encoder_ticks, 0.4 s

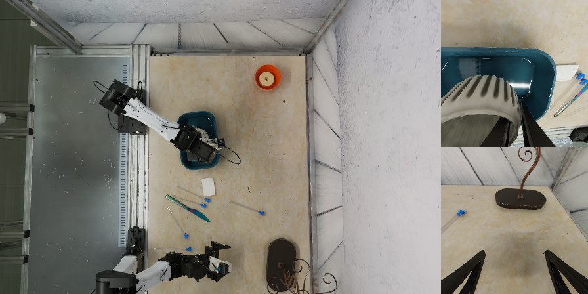R joints 0 90 25 34 5 0, 390 -317 78, 86 -9 -50, -7 -100 5, 96. L joints -32 94 68 -54 2 -40, 278 130 98, 13 -12 -98, 13 -98 14, 13. Camera 365 68 1311, 0 6 -100, 100 0 0
2052,3067,2337,2433,2109,2047,96,1687,3118,2823,1436,2071,1595,13

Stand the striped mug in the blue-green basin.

2052,3067,2337,2433,2109,2047,96,1687,3142,2790,1498,2070,1599,0
